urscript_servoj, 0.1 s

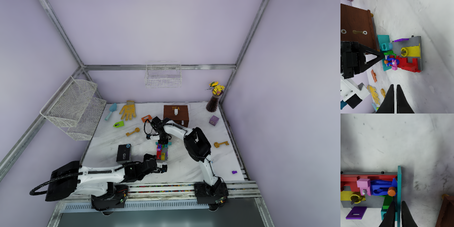R joints 43 122 96 -58 -4 -46, 305 -4 51, 1 11 -99, 100 -3 1, 8. L joints -72 74 31 -7 -34 48, 181 43 93, 69 -34 -64, -63 14 -76, 3. Camera -109 -49 904, 63 -2 -78, -3 -100 0
servoj([0.7440, 2.1301, 1.6693, -1.0183, -0.0649, -0.8022]) # right
rq_move(234) # right
servoj([-1.2576, 1.2991, 0.5400, -0.1234, -0.6015, 0.8365]) # left
rq_move(246) # left

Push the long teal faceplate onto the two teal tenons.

servoj([0.7420, 2.1383, 1.6858, -1.0235, -0.0664, -0.8041]) # right
rq_move(235) # right
servoj([-1.0966, 1.1054, 0.5791, -0.6243, -0.5075, 0.5391]) # left
rq_move(134) # left
